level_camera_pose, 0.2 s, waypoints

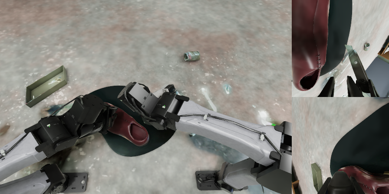R -5 531 287, -16 72 68, 45 66 -60, 32. L -109 554 238, 41 70 58, 14 -68 72, 22. Camera 724, 2 88 48, 100 -2 0
R499633322484572568545566440032 L473638310541570558514432572022

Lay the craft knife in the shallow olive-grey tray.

R493624326470557577525582449000 L470624317529554579504417556046
